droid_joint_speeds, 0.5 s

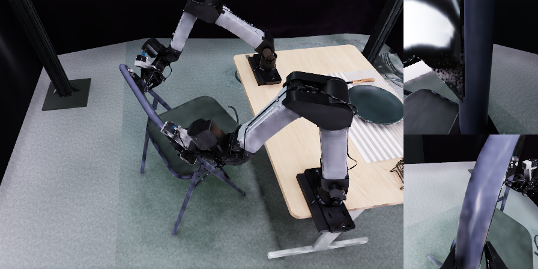R joints 160 110 47 33 25 -11, -420 -78 74, -60 67 -45, 56 75 35, 31. L joints 164 149 84 25 -68 -23, -533 295 -23, -52 -82 -24, -78 57 -25, 20. Camera -414 -631 761, 9 63 -77, 99 -14 0

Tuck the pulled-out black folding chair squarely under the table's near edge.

[0.16, 0.00, 0.05, -0.19, 0.38, 0.29, 1.00, -0.03, -0.25, -0.88, 0.94, 0.23, 0.34, 1.00]
